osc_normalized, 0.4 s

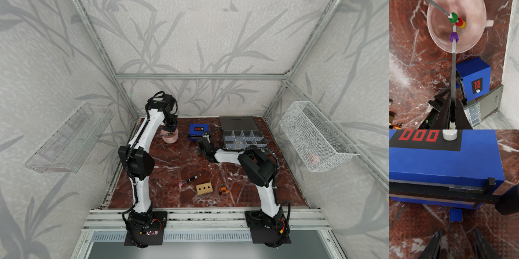R 447 -12 32, 79 5 -61, 7 -100 0, 36. L 449 183 207, 30 -15 -94, 91 -25 32, 6. Camera -45 55 798, 63 1 -77, 0 -100 -1

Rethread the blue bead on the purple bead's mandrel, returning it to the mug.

[0.004, -0.002, 0.003, 0.001, -0.008, -0.003, 0.22, -0.068, -0.059, 0.121, 0.238, -0.270, 0.000, 1.00]
